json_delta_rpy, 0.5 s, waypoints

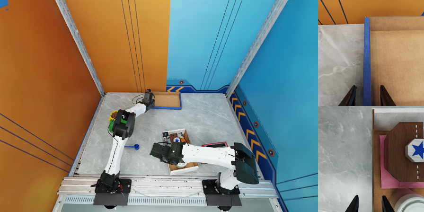R 163 2 113, 46 8 -88, 18 -98 0, 31. L 621 134 36, 76 -3 -65, -5 -100 0, 33. Camera -123 40 882, 64 1 -77, 1 -100 0

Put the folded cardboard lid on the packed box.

{"right": {"position": {"x": 0.0, "y": 0.2, "z": -0.1}, "rotation": {"roll": 0.0, "pitch": 0.0, "yaw": 0.1}, "grip": 0.34}, "left": {"position": {"x": 13.5, "y": -2.0, "z": -7.5}, "rotation": {"roll": -0.3, "pitch": -1.2, "yaw": 0.3}, "grip": 0.34}}
